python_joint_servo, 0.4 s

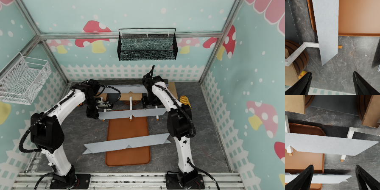R joints 22 125 119 -79 2 11, 408 -138 122, 7 -1 -100, 20 -98 3, 78. L joints -16 106 92 -68 -2 74, 366 210 125, 13 1 -99, -99 -4 -13, 78. Camera -119 -75 894, 63 0 -78, 0 -100 0
right.servo_j([0.389, 2.185, 2.073, -1.381, 0.033, 0.191])
right.gripper.move(0.078)
left.servo_j([-0.278, 1.858, 1.605, -1.184, -0.038, 1.291])
left.gripper.move(0.078)

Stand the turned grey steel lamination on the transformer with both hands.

right.servo_j([0.395, 2.182, 2.058, -1.346, 0.039, -0.698])
left.servo_j([-0.385, 1.986, 1.770, -1.255, -0.053, 1.138])
